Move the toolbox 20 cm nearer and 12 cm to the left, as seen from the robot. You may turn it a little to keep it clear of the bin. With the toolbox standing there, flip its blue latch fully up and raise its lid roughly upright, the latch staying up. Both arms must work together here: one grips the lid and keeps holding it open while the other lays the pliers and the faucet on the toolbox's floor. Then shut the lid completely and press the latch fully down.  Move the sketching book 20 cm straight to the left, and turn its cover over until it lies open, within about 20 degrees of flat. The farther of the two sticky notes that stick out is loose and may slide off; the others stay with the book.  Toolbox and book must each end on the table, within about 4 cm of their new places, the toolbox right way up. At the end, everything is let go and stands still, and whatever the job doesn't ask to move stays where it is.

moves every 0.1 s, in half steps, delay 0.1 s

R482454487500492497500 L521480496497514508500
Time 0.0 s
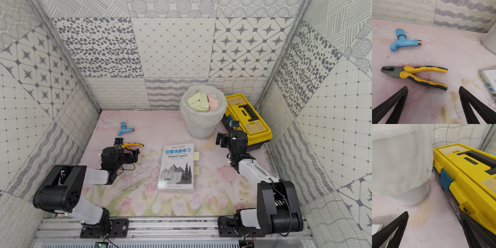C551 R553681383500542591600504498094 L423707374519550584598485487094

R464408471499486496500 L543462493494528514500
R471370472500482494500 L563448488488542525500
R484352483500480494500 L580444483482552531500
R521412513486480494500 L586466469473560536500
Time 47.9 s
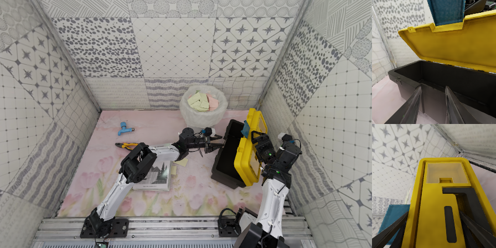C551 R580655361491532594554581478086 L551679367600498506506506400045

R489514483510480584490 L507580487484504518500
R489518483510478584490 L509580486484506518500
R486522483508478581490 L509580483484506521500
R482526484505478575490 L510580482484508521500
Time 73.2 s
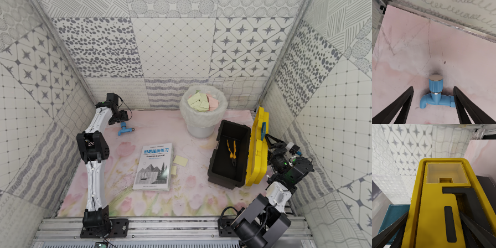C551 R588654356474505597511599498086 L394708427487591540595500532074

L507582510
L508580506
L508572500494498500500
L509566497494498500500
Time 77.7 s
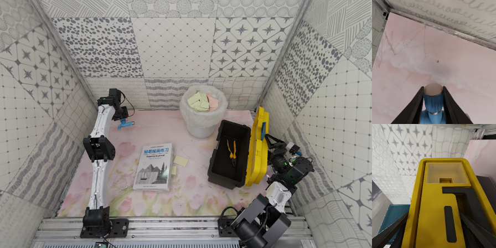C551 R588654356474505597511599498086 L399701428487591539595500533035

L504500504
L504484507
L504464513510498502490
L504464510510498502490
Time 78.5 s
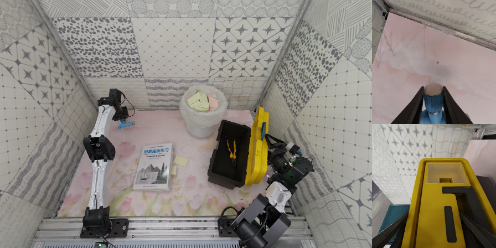C551 R588654356474505597511599498086 L398701428486591539595500533035

L504504499
L506502500
L506504500
L506504500
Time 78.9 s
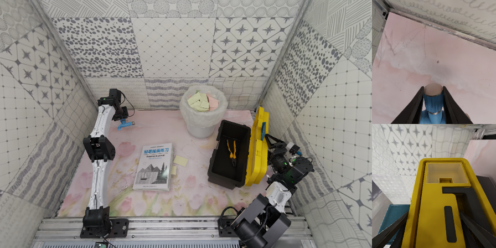C551 R588654356474505597511599498086 L398701428486591539594500533035

L506508500
L506508500
L506508500
L537480481504506504490
L540478479505508506490
L573434464518514508490
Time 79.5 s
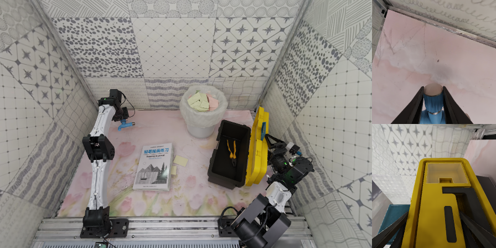C551 R588654356474505597511599498086 L400704424486593534595502532035

L600388483539522510490
L618384465539526512490
L633394457535528511490
L633416454531526509490
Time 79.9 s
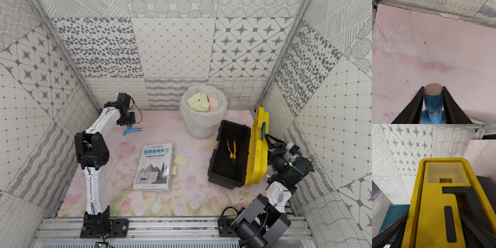C551 R588654356474505597511599498086 L417695413487590541598505520035

L629434447525522509490
L623438441522520509490
L622436437520520509490
L622432434520520509490
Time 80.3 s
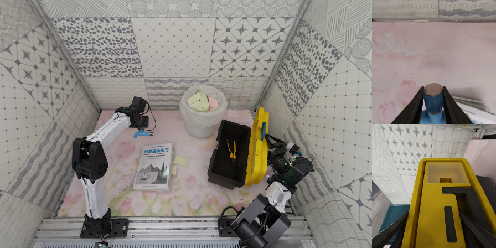C551 R588654356474505597511599498086 L440686402491586551600508503035

L621430433520518506490
L618432430518518508490
L618436430517518506490
L618436433518518505490
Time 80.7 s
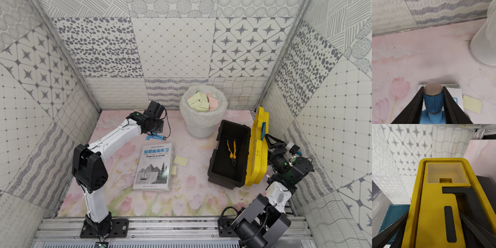C551 R588654356474505597511599498086 L463677391497581559599512488035

L623452439517518506490
L630464443515516508490
L630470443515516508490
L632480442514516509490
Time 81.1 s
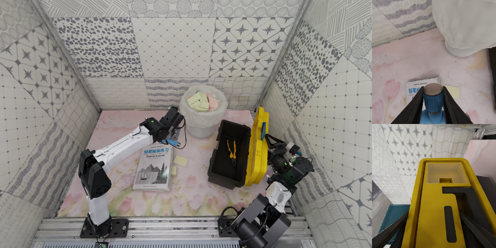C551 R588654356474505597511599498086 L487669379505576564596515474035

L628488437514518509490
L628484437515518508490
L631484437517518506490
L633488437517520506490
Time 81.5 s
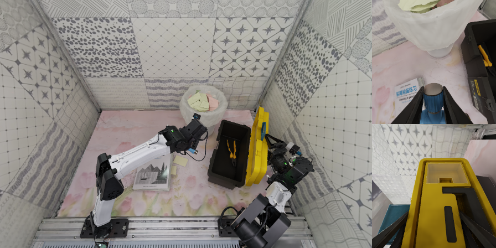C551 R588654356474505597511599498086 L511666367514572568590519462035

L633506437517520506490
L632522436517520506490
L625546448516516502490
L619560460517512498490
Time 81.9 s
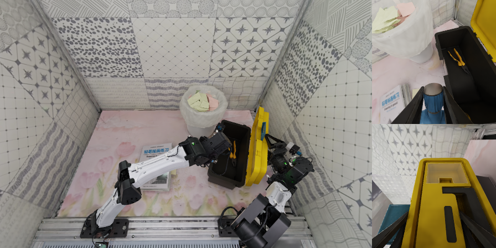C551 R588654356474505597511599498086 L535665355525566571585521451035

L601570476513504493490
L592570487510498488490
L579570491503498483490
L570572492496498481490
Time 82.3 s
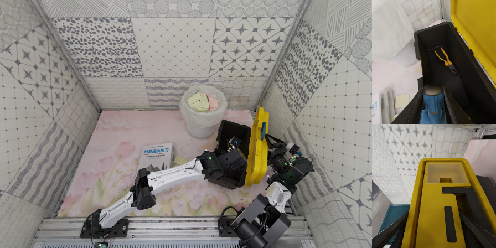C551 R588654356474505597511599498086 L550676350529563572582523447035

L555598503484498483490
L543622514475498488490
L528642515468498492490
L519628518469496493490
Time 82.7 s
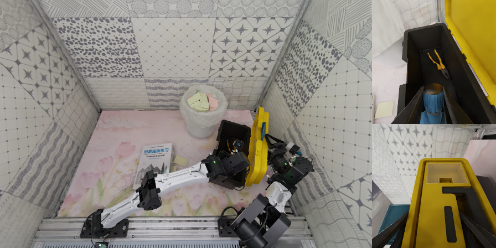C551 R588654356474505597511599498086 L557686350533564569584514447035

L514590520472494488490
L517570515476494484490
L515568508476496487490
L515572505478496488490
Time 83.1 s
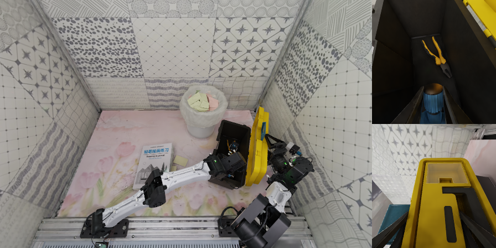C551 R588654356474505597511599498086 L558699353533572561585505448035

L514582509476496489490
L512586510476494489490
L513558507485496490490
L513530505490498490490
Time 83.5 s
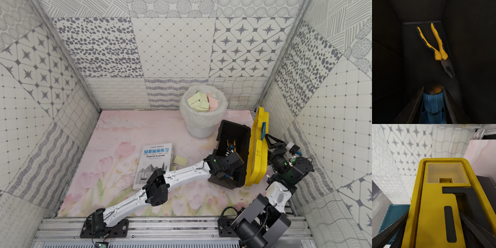C551 R588654356474505596511599498086 L558710353534577554586497450035

L510522502495498494514
L504528499493498498513
L498478489507502504512
L488434478519506512500
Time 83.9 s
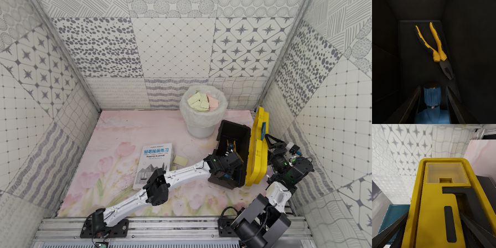C551 R588654356474505596511599498086 L560710354536576553586493450047

L481412477528506518500
L482380475534506515500
L482356478539506512500
L474348484542504513500
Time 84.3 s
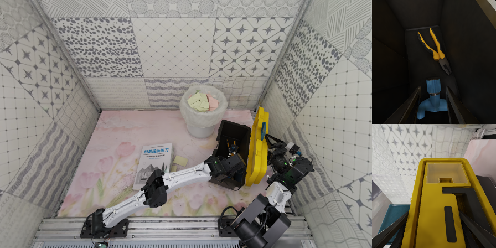C551 R588654356474505596511599498086 L558702350533573559585505447047

L455350493539502515500
L439362500533500518500
L415382517519498518500
L397398531507498516500
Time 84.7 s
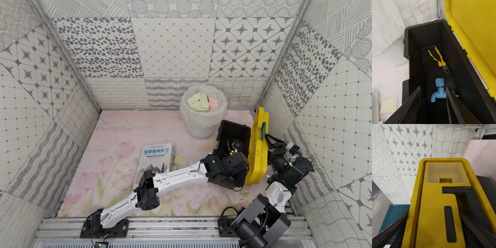C551 R588654356474505596511599498086 L553679348532564570583517446047

L408426543492512497500
L428444557482526478500
L456468558480546461500
L489470552482558446500
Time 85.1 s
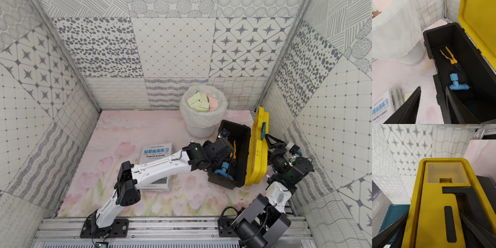C551 R588654356474505596511599498086 L536670355534568565580516443047

L510474537490570440500
L520468530499578435500
L520460525510580435500
L515452524520580434500
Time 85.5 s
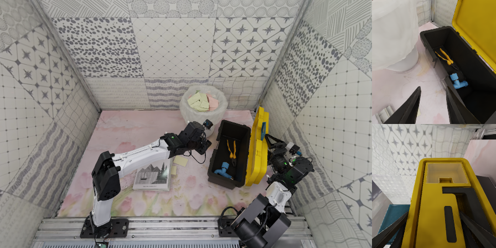C551 R588654356474505596511599498086 L529673364562564547565492425047

L515470522526576440500
L514492517527574447500
L511492512530568453500
L508504509530562458500
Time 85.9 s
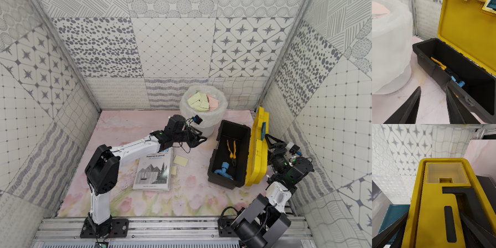C551 R588654356474505596511599498086 L527672371586542528538484409047

L503498506532554464500
L501482507534550466500
L501482504531540471500
L500488503525534477500
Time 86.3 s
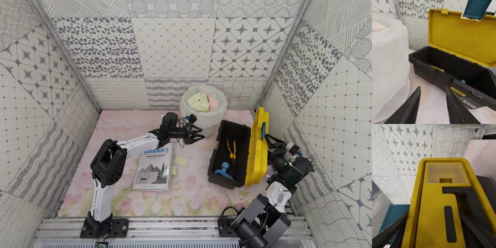C551 R588654356474505596511599498086 L525672375596526513516491402047

L503490497519524482500
L506492495513518488500
L506494495509512492500
L504500496506510495500
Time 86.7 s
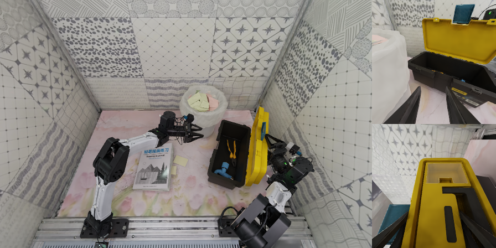C551 R588654356474505596511599498086 L524671375598518506506497400047

L504502499504508496500
L504504499504506496500
L504504502504506496500
L504504502504506496500
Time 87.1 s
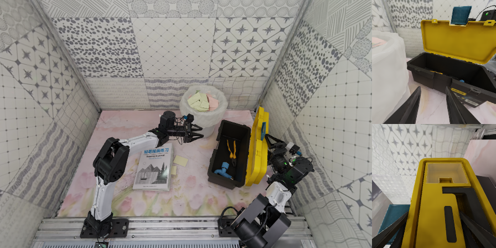C551 R588654356474505596511599498086 L525670375598518505505498400047

L504506502503506497500
L504506502503506497500
L504506502503506497500
L503508500503506497500
L503508500503506497500
L503510500503506497500
R493498504496502490490 L504502502503504497500
R486498508492504477490 L503496503504504496500
R477504511488506467490 L503498503503504497500
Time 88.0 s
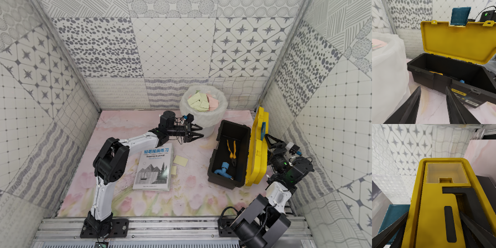C551 R587653357474505596512599498086 L525670375598517505505498400047

R478512512484506460490 L503498503503504497500
R480526511479508454490 L503498503503504497500
R480540511473508448490
R473546509469508447490
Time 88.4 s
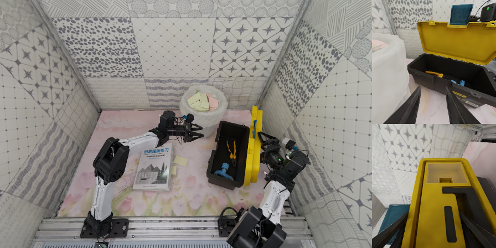C551 R581652358475514596527596493086 L525669375598517505505499400047

R470552506466508447490
R472560502463506447490 L500506500
R472568499461506446490 L500510500
R475574496458506446490 L501506499
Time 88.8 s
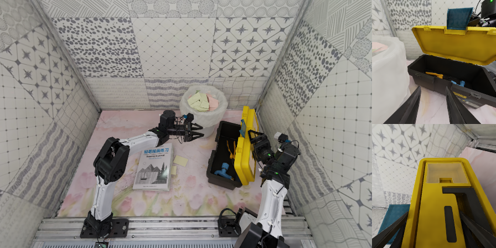C551 R573653361480527594548586486086 L525669375599516503504499400047

R476582492456506445490
R479594489452504446490
R482608487446504446490
R483618485444502443490
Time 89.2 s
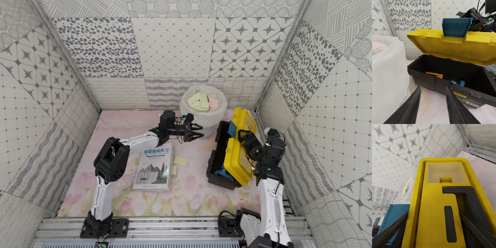C551 R565656363487538592567571480086 L525669375599516503503499400047

R485626481439502442490 L501504499
R488628478441502440490
R491626473441504440490
R495626469442504439490
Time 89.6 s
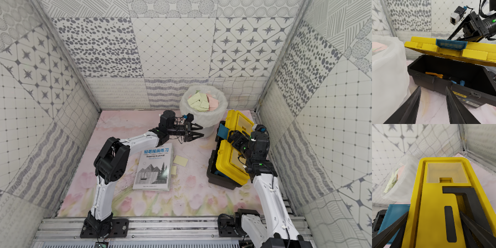C551 R559661366495547588581553476086 L525669375599516503503500400047

R498624466444504438490
R502620468447504438490
R505618468448504436490
R509610469452504441490
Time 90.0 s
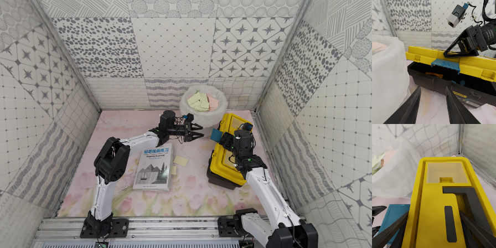C551 R553668367509554584592527472086 L525669375599516503503500400047

R511604471456504445490
R515598469458504449490
R517594468460504452490
R519588468462504456490
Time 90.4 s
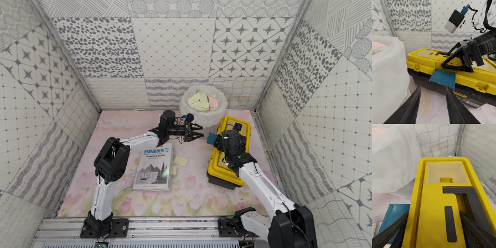C551 R550674368519556580596508471086 L525669375599516503503500400047

R521584467462504459490
R515558486476506460490 L526514492500498500478
R507534504490510460490 L553524483500498500478
R510528505493510466490 L547522486500496500488
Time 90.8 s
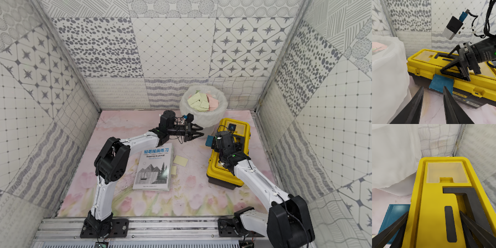C551 R549677369526556578596497471086 L526670375599515503503500400031

R516532499491508467490 L557518479500496500481
R523536492488508470490 L556504480500494497481
R526518487492508483490 L534520493500494497485
R530502485497508494490 L513542499497494500500
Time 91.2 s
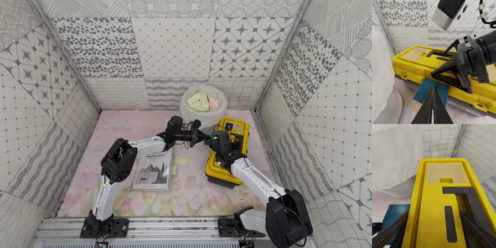C551 R547677370528554579595494471086 L534676370599517502502499400002

R532502481497508500490 L501550507497494500500
R530500480498506507490 L501554504497494500500
R526500481 L513546502499494499500
R520504484 L521540499500494500500
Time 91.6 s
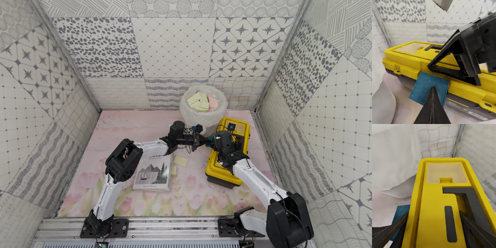C551 R549677370526555579595499470086 L536683369599517501502499400000

R516506485497504494490 L531524501501494499500
R516508485497506491490 L544512494502496496500
R516508485496506493490 L551502490502496496500
R516510485496506493490 L553494492502496496500
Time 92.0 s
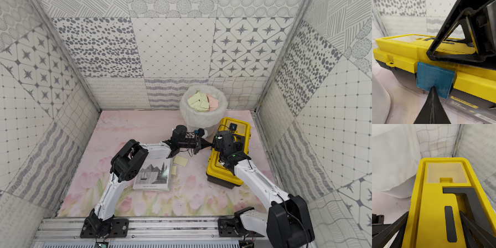C551 R550677370525556579595500470086 L539690368598517502503499400000

R515510486496506493490 L541488494
R513510488497504494490 L534488490
R513502488497504494514 L505472487503502497500
R512494489497504494500 L479456492506504495500
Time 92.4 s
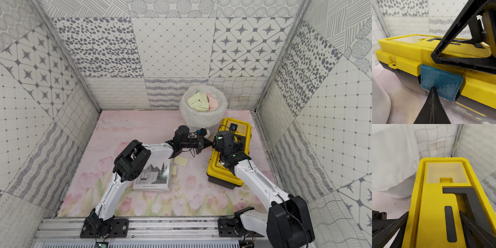C551 R550677369526556579595499469086 L541690370598517506506500400000

R512490489497504494500 L468448495507506493500
R512504486492504491500 L450442503507506493500
R515528481483504488500 L439430519510502490500
R515542475479504487500 L450430520512500492500
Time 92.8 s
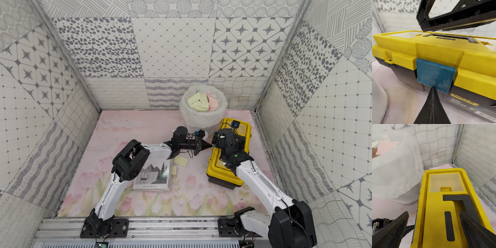C551 R550669371525550583595505469093 L537692368598518502503498400000

R515542475478504488500 L471440510510500493500
R515524475479504487500 L492448497509502495500
R515504475479504487500 L500456489506504495500
R512488469478502485500 L506474489503504497500
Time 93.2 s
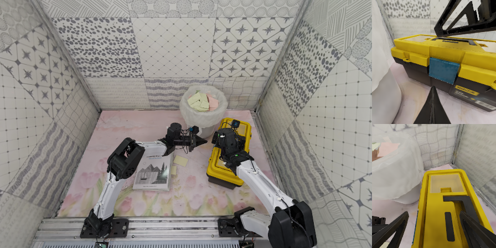C551 R550668371525549584595505469093 L532689373599517504504500400000

R510482461476502484500 L509490489497502500500
R510486449474502481500 L510490490
R512494442469504479500 L509490492
R517514445468506478500 L507490493
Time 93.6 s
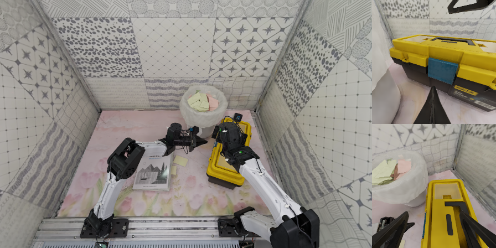C551 R548655370523546586595507471093 L532689372599516503503500400000

R520522448467508479500 L506490495
R520532451467508479500 L506490495
R518530455469506479500 L506488495
R518530458471506481500 L506490495
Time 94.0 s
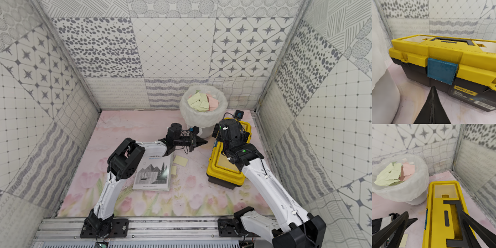C551 R547648367523547585596506471093 L532689372599516503503500400000

R521532461474506481500 L506490495
R521536464474506481500 L506490495
R519542468475506482500 L506490495
R519546471475506482500 L506490495
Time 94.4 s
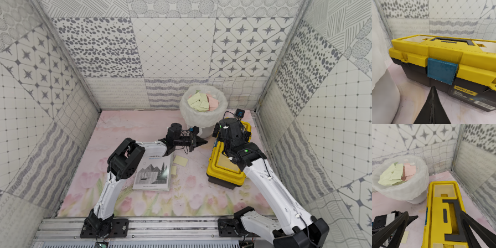C551 R547645365523548585596505471093 L532689372599516503503500400000

R519548474475506482500 L504490496
R518548475475506482500 L503490497
R516550479475504482500 L501490501
R512554483475504482500 L500488503
